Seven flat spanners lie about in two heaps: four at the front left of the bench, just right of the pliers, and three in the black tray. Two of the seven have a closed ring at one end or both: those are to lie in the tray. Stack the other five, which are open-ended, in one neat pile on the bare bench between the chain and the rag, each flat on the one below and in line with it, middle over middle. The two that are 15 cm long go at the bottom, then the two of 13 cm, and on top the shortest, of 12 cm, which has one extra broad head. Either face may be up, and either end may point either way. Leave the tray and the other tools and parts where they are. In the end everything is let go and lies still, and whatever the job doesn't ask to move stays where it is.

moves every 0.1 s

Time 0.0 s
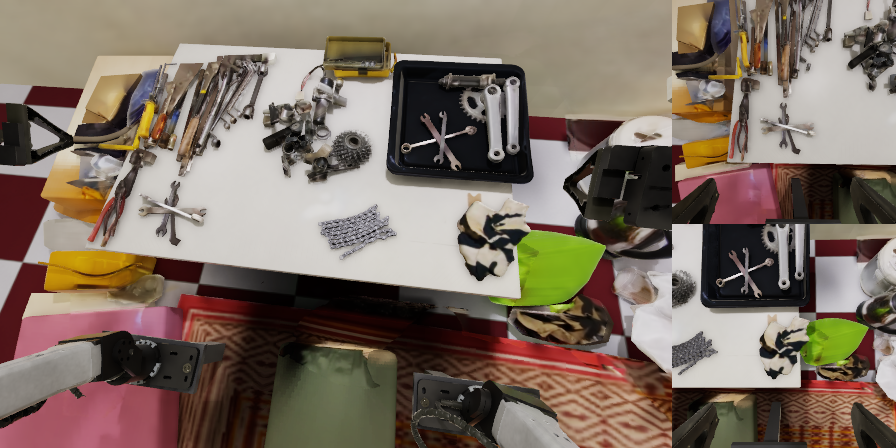C571 R568577286506589546600498492093 L397577307504588547600500491093

L500504500500497500460
L501508501499493500460
L502523501498485500464
L503533501498477500485
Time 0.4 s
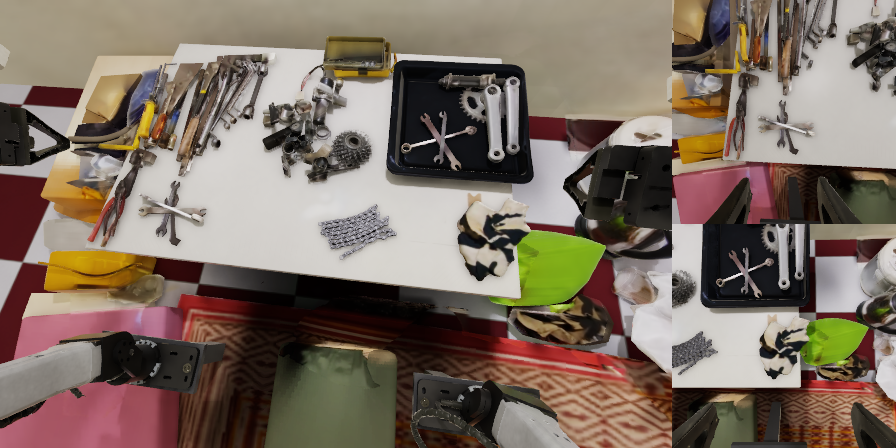C571 R568577286506589546600498492093 L398582307502590544600500497044

L503547502498467499492
L501553505500458500500
L499557508501451500500
L498558510502447500500
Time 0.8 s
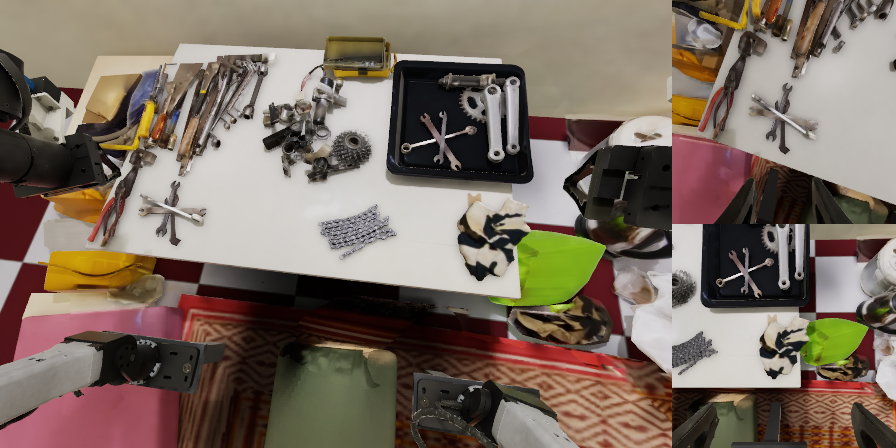C571 R568577286506589546600498492093 L403602306487593534595502530040

L497558512503445499500
L498562512503445499500
L499561510503447499500
L500558508503449499500
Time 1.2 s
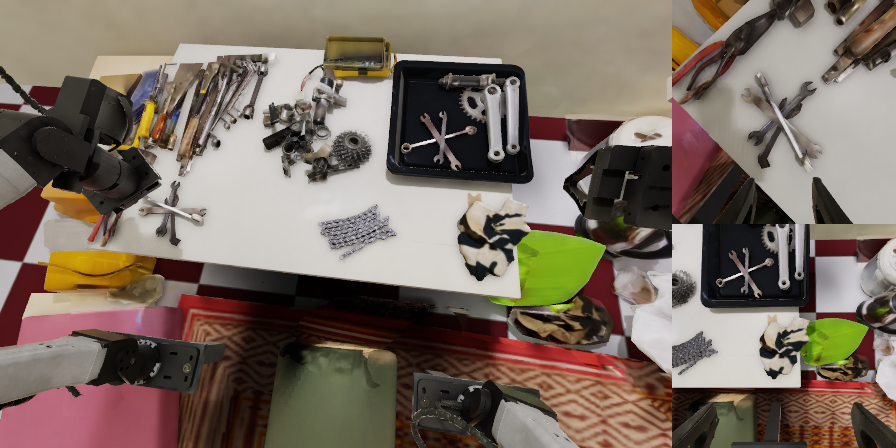C571 R568577286506589546600498492093 L406624309474594521570503571040

L499546506504456499500
L499538504504463499500
L498525501504472500500
L498518499502479501500
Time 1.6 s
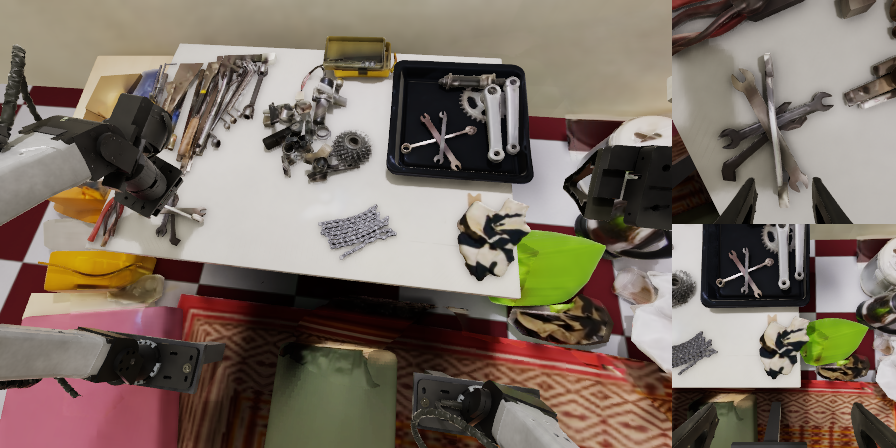C571 R568577286506589546600498492093 L407636313471595515543499590040

L497510496500487502500
L496505495499492503500
L495502494498496503500
L495502493497498504500
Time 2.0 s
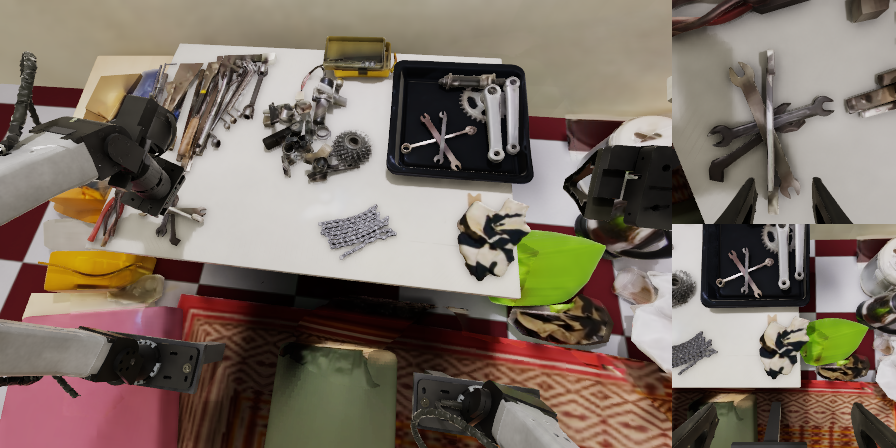C571 R568577286506589546600498492093 L408637314471595515536496593040

L495502492497498504500
L495502492497499504500
L496502492497499503500
L496502492496499502500
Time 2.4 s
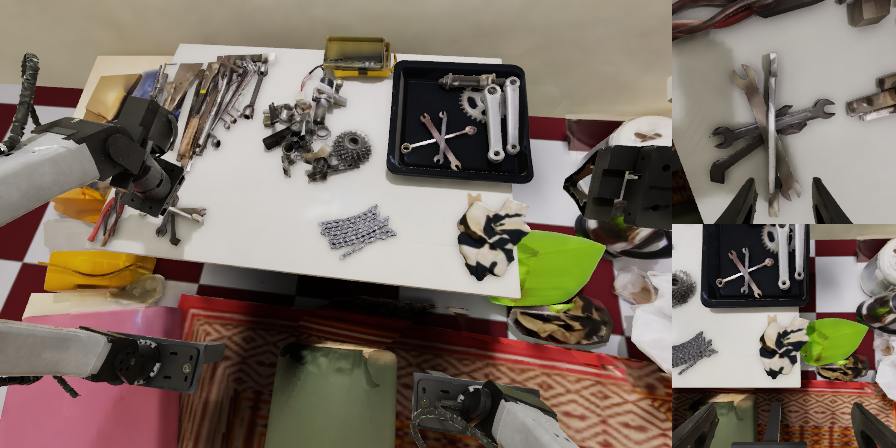C571 R568577286506589546600498492093 L407637313469594514535497594040

L497502493497500502500
L498501495
L499500497
hold
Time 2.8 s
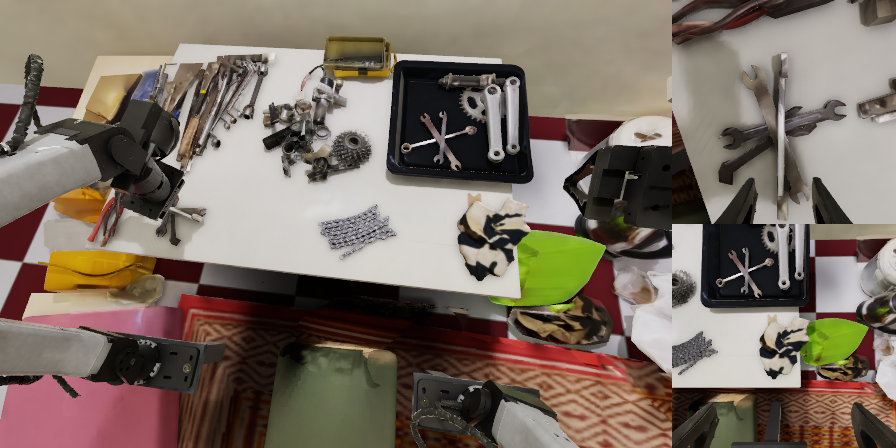C571 R568577286506589546600498492093 L406638312468594512534500594040

hold
hold
hold
L497503501500500499484
L494507502500501499484
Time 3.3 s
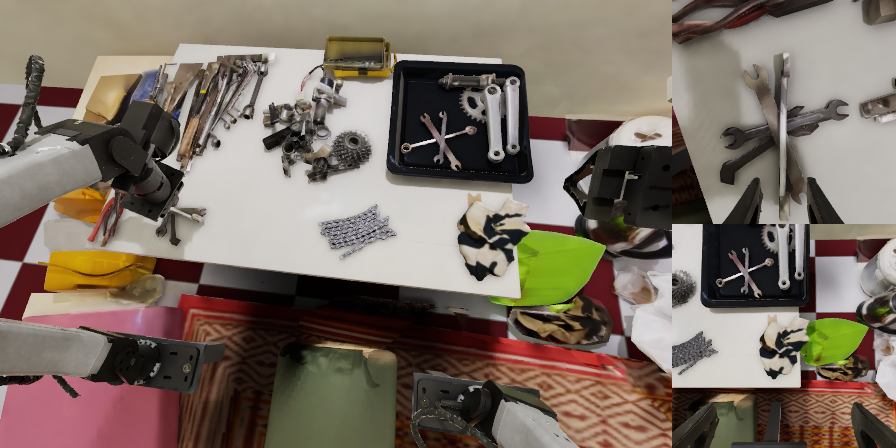C571 R568577286506589546600498492093 L406638311467594511534501594029

L490515503500501499491
L487522506
L489522508
L494519510503502498500
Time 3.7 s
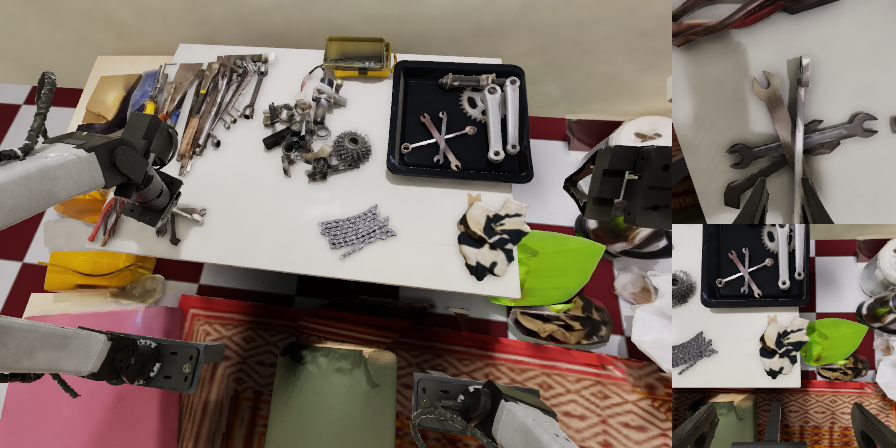C571 R568577286506589546600498492093 L403644310467594509534503594025

L499513511504502498500
L500510511504502498500
L500509510503501498500
L500509508
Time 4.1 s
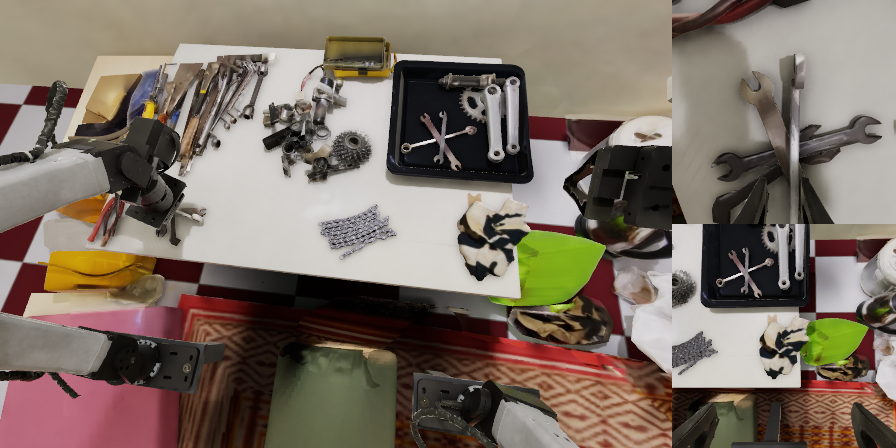C571 R568577286506589546600498492093 L403647311467594511535501593025

L499507507
L499505506
L499503506
L500503506
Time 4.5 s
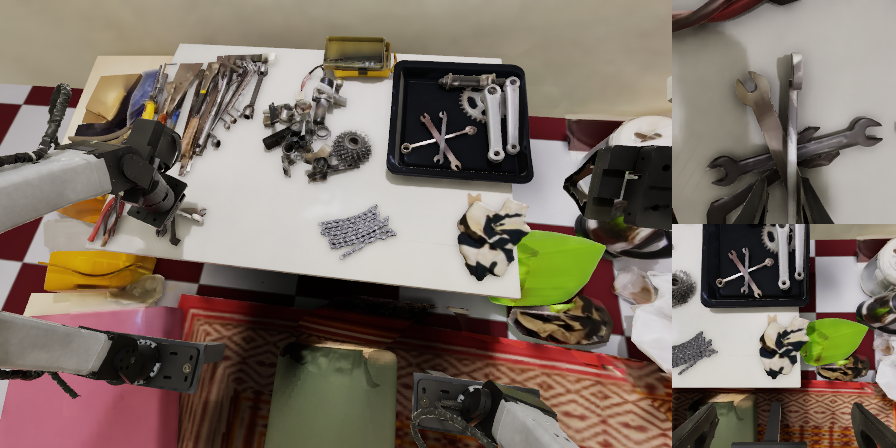C571 R568577286506589546600498492093 L403648311467594512535500593025

L499503505
L500503504
L501501503
L502501502
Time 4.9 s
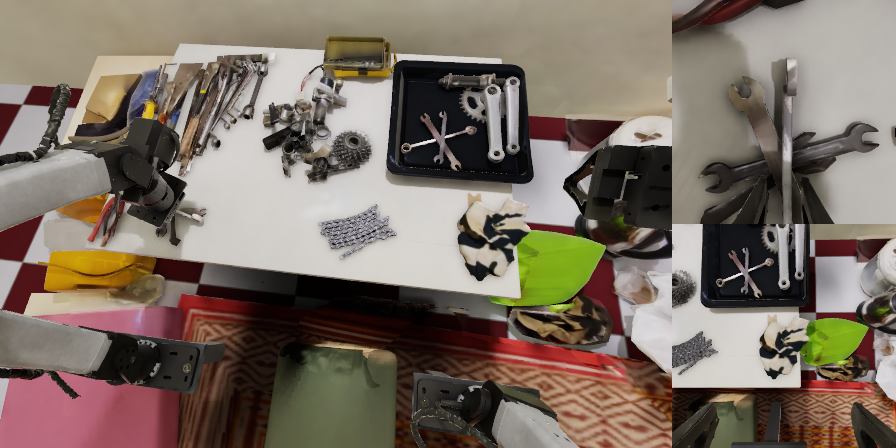C571 R568577286506589546600498492093 L402648312468594513536499593025

hold
hold
hold
hold
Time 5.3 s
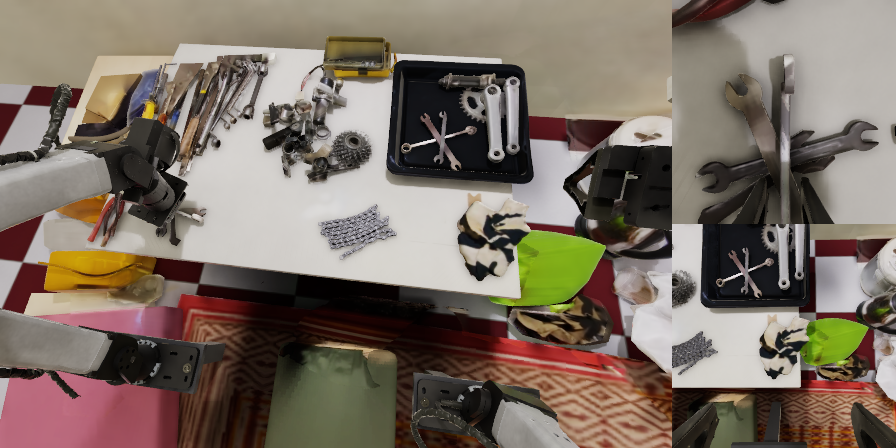C571 R568577286506589546600498492093 L402648312469594513536499593025

hold
L500499500500500500476
L500500500500500500476
L500500500500500500492
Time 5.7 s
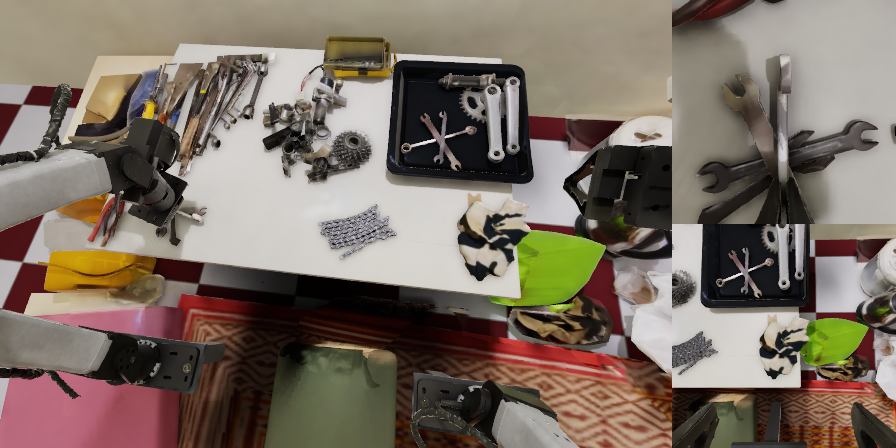C571 R568577286506589546600498492093 L403649312469594513536499593006

hold
L500500500500500500495
L500500500500500500495
L500491500
L499483500
L502471500
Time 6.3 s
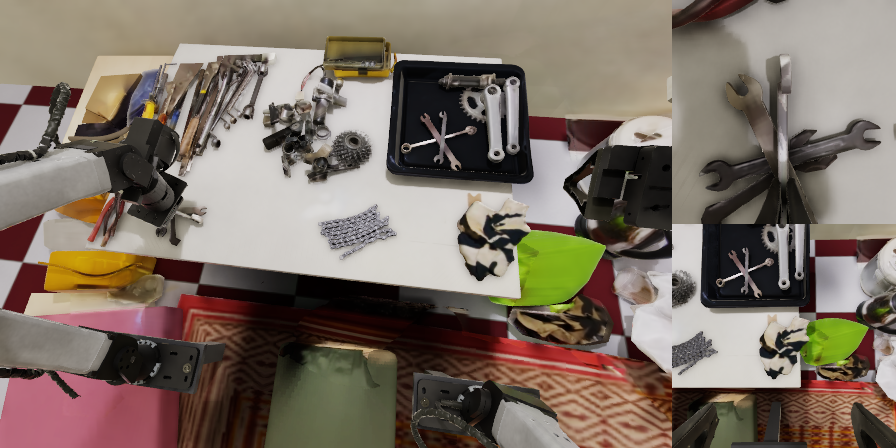C571 R568577286506589546600498492093 L402648312469594511536501593006

L504460501502502500495
L520458500506509498495
L535462496508515496495
L557476492511525493495
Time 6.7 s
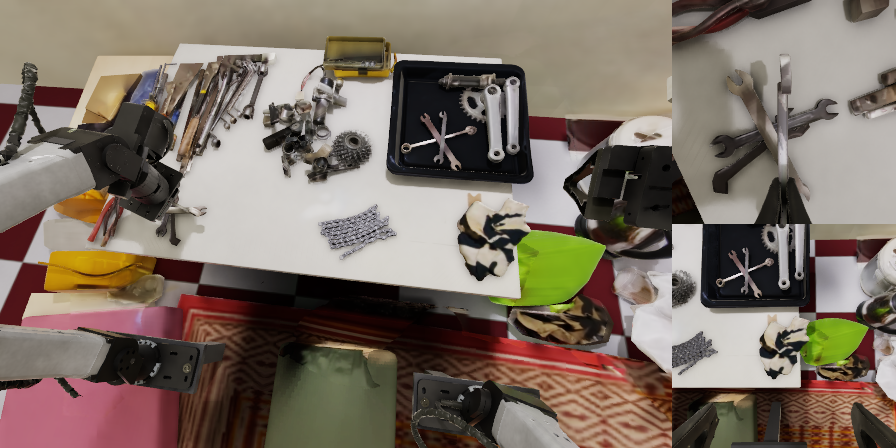C571 R568577286506589546600498492093 L408638312472594520544494590006

L570488490512531490495
L578499489513534487495
L582500496515535485495
L586497501517535482495
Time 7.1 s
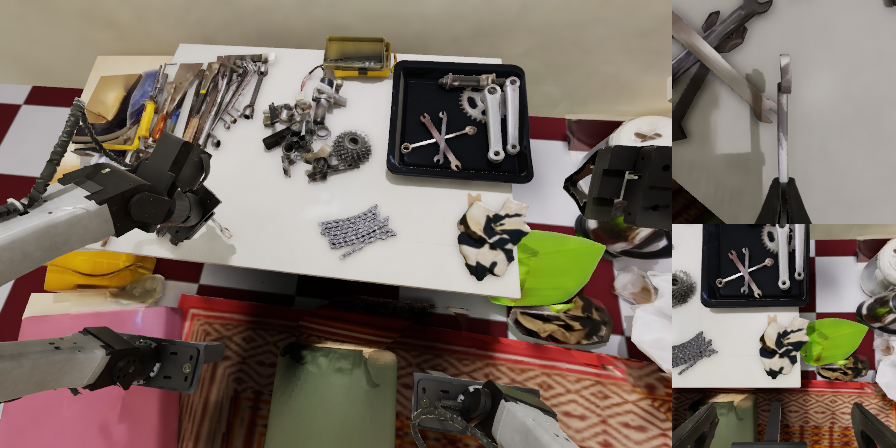C571 R568577286506589546600498492093 L430640305491594532571483568006

L589493504518536479495
L591489505517536477495
L593486504516536475495
L587490504514533476495
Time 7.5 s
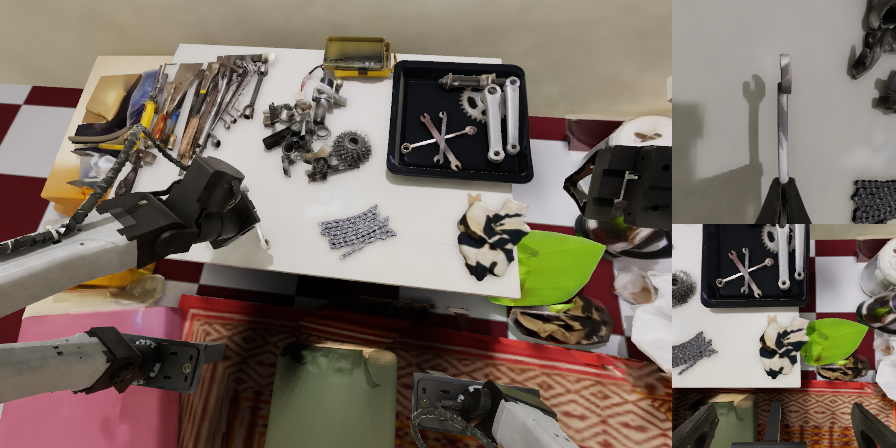C571 R568577286506589546600498492093 L453641302521589540585463537006

L579499502511530478495
L558506502508523483495
L543507503507516486495
L530501505507510489495
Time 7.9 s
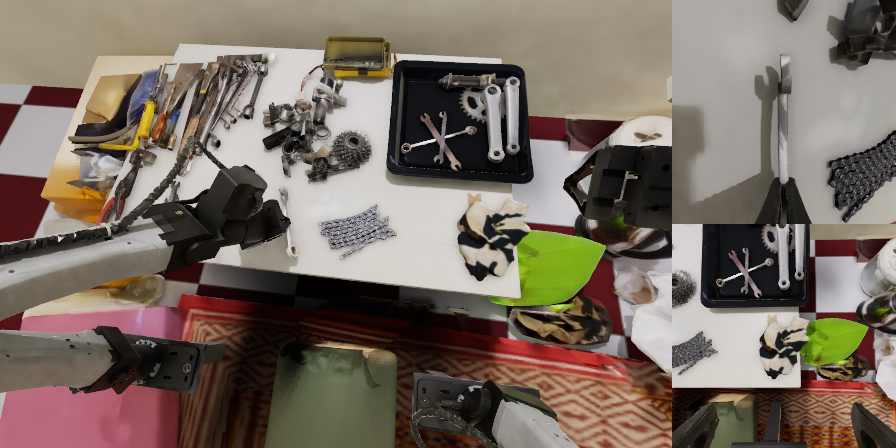C571 R568577286506589546600498492093 L465647301539585536586453520006

L524498506507507491495
L519497505507505492495
L516498505506504493495
L513497503505503494495
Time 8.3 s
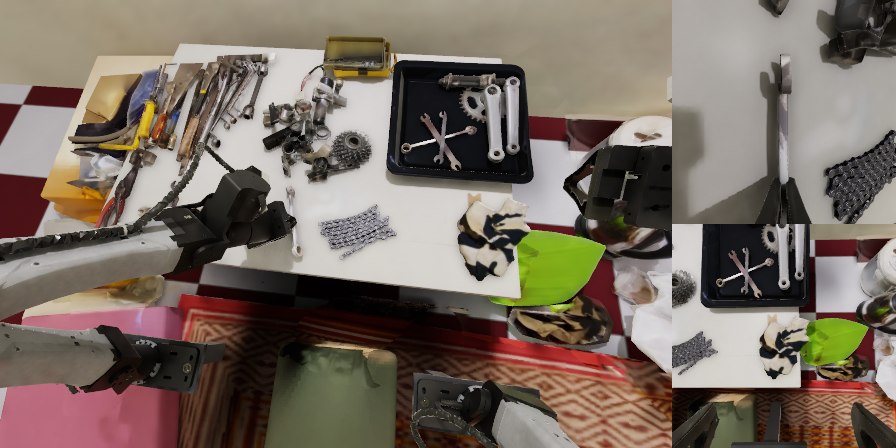C571 R568577286506589546600498492093 L467649303543582537584449516006

L512495502504503495495
L510495500503503496495
L510495500503503497495
L510495500502503497495
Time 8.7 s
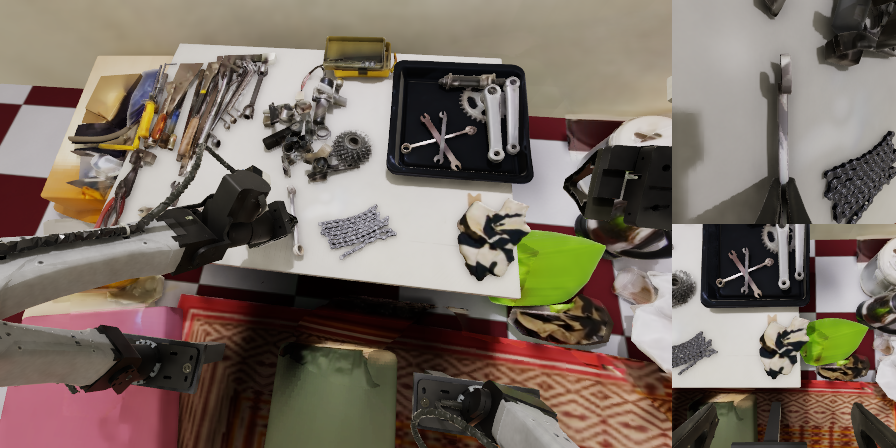C571 R568577286506589546600498492093 L468649303544582538584448515006

L510495500502503497495
L508495500502502497495
L506495501502501497495
L504496502
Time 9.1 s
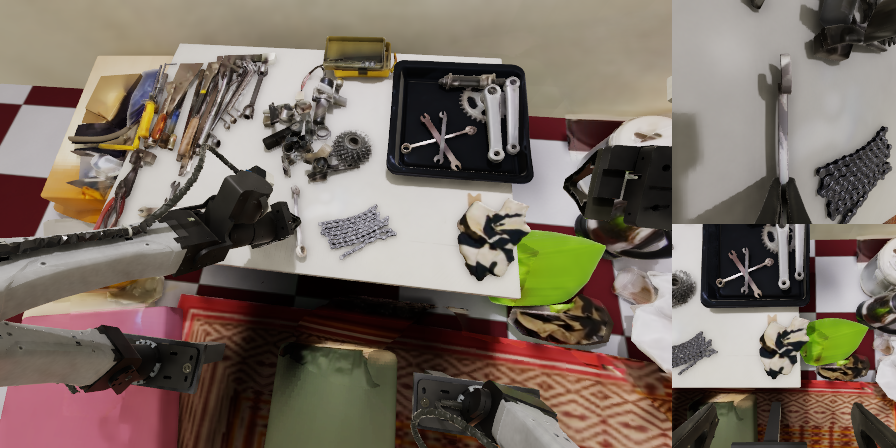C571 R568577286506589546600498492093 L470649303546580538583446513006

L502497502
L501498501
hold
hold
hold
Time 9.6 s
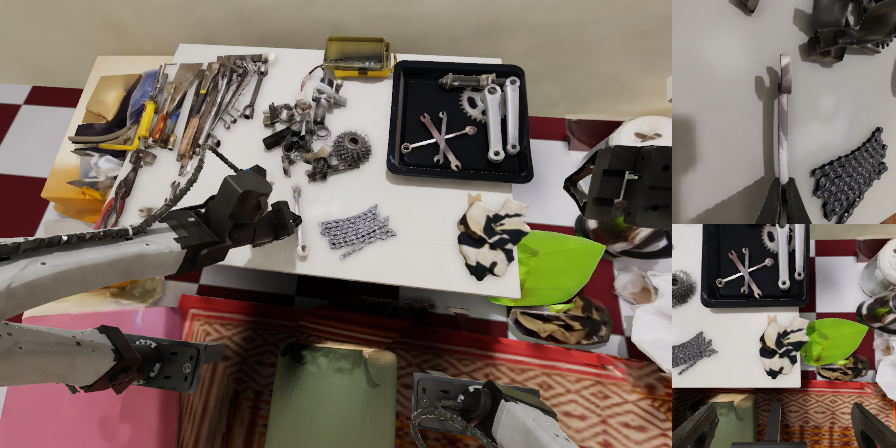C571 R568577286506589546600498492093 L470648303547580538583445512006

L498498499500500500529
L497496499500500500529
L495495498500500500522
L493494498
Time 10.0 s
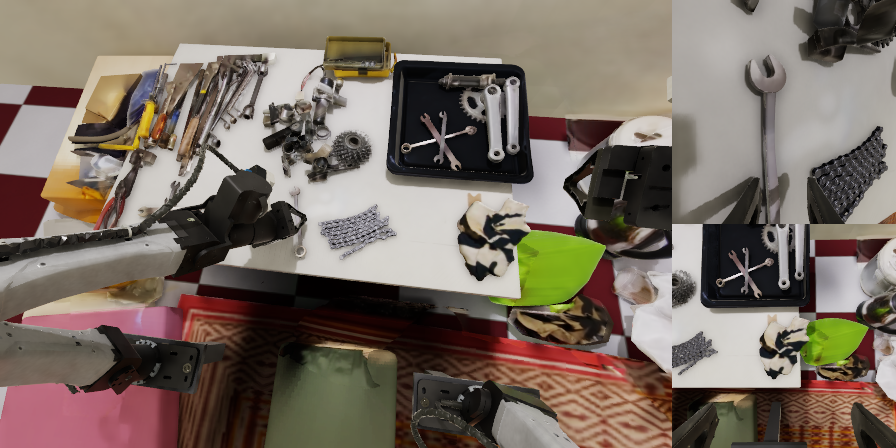C571 R568577286506589546600498492093 L470648303547579538583445512034

L493485498
L494477498
L493468499500499502500
L493462501499498502500
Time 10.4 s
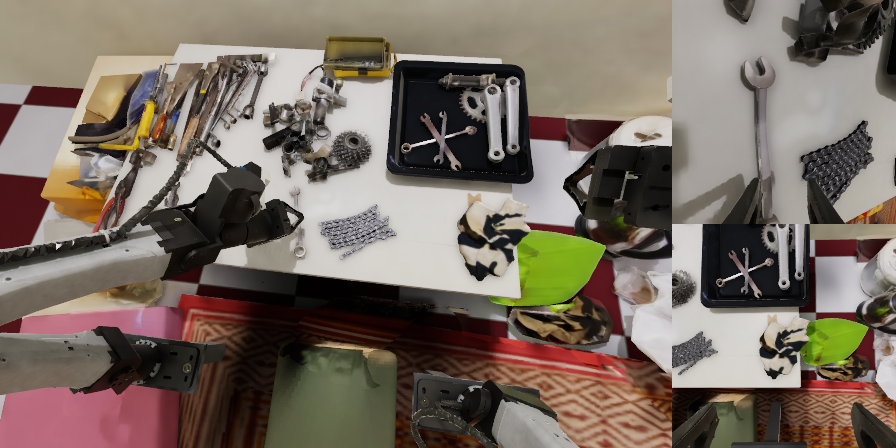C571 R568577286506589546600498492093 L470642302548579539582444511034

L479469504499488506500
L463481504497479511500
L439499505494465517500
L424508508492455521500
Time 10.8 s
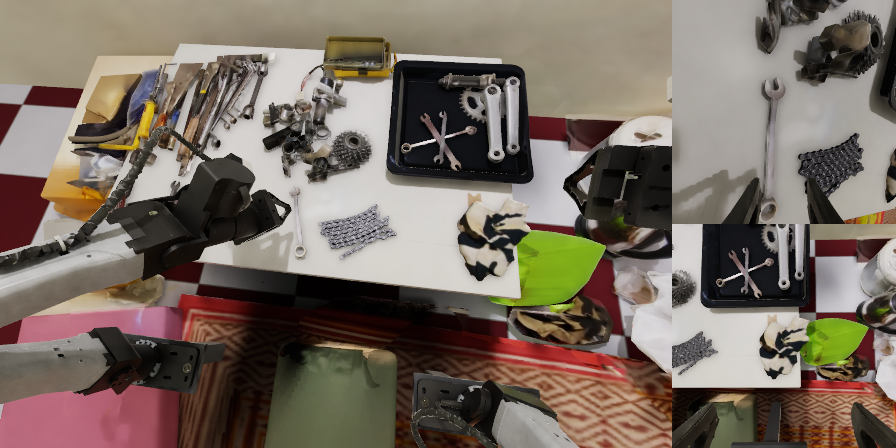C571 R568577286506589546600498492093 L463636303535582545583451526034

L413508511491447523500
L407504512491443524500
L405502511488441523500
L403506505485440523500
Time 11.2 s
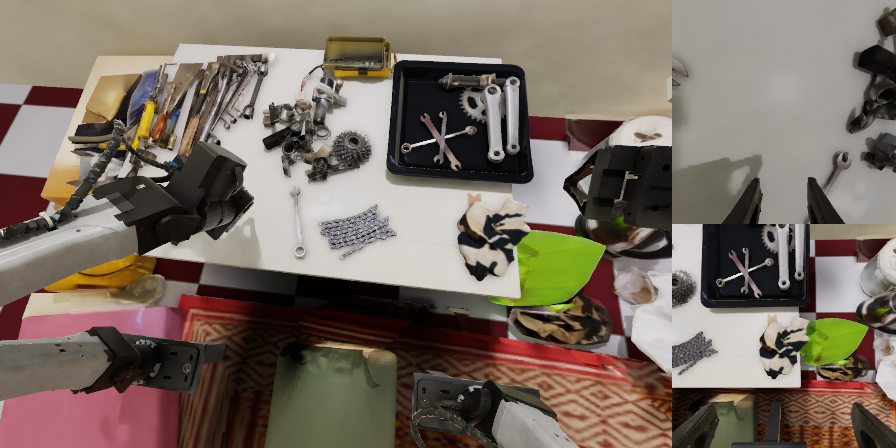C571 R568577286506589546600498492093 L442637310496589545565468569034

L404508499482442522500
L408506494481444521500
L421503489481453517500
L434500486483460515500
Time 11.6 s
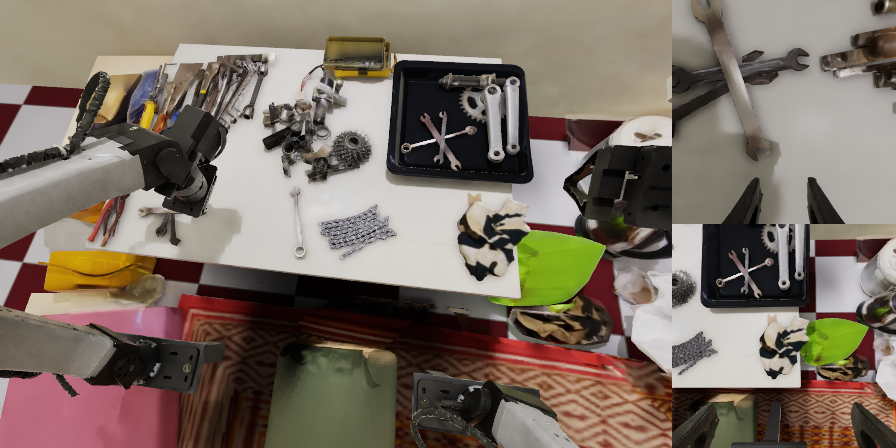C571 R568577286506589546600498492093 L420640316466592521522486597034

L451497482486472512500
L464496482488480510500
L475496482490487508500
L481495484491492507500
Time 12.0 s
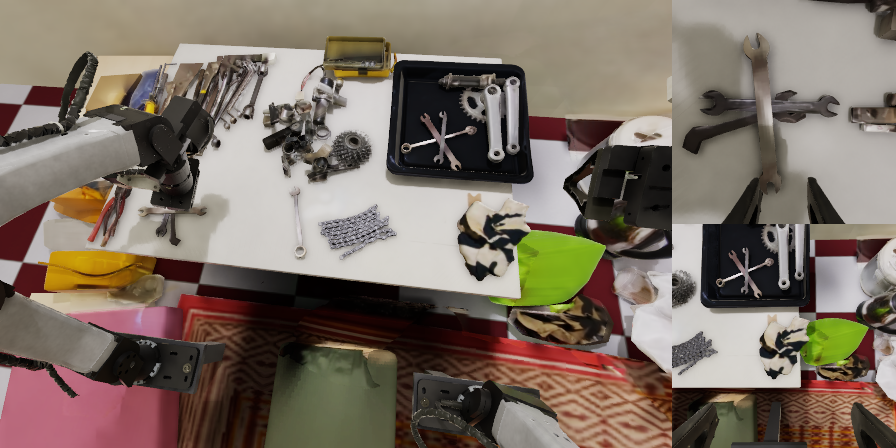C571 R568577286506589546600498492093 L413640316461592508504493600034

L485496485492495507500
L486496486493496507500
L487496487493496506500
L487496488494497506500
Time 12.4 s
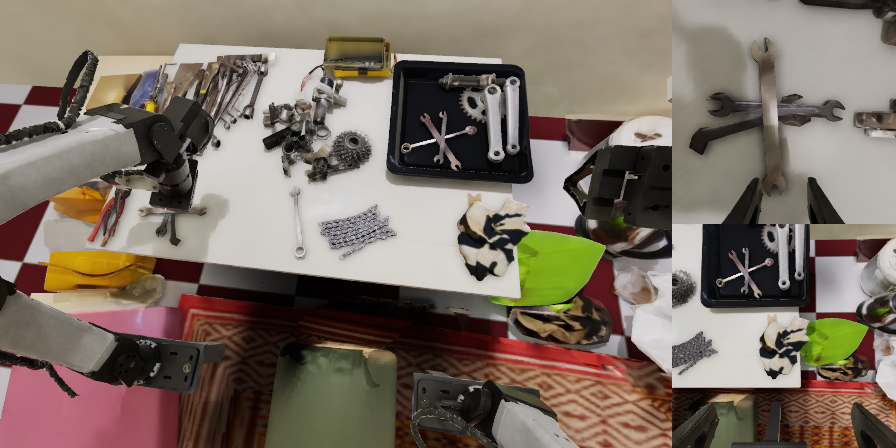C571 R568577286506589546600498492093 L412640315459591506502495600034

L488496489494498506500
L491497490495498505500
L494498492496499503500
L497499495
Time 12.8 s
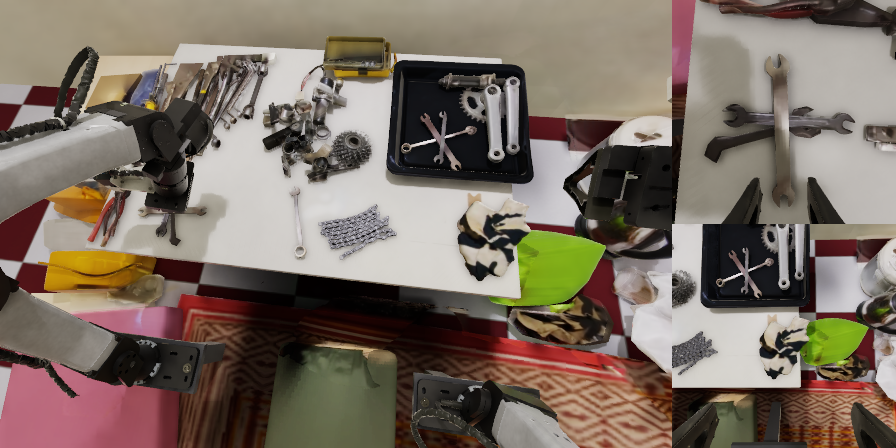C571 R568577286506589546600498492093 L410639313455589501501499600034

L499499497
hold
hold
hold
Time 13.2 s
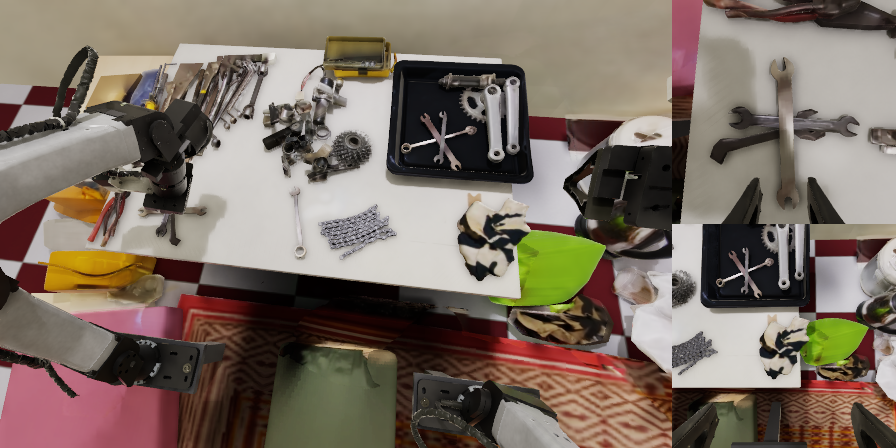C571 R568577286506589546600498492093 L409639313455589500500500600034

hold
L498504501501500500507
L495508501501499501507
L490518501501498501500
L487528500500497502500
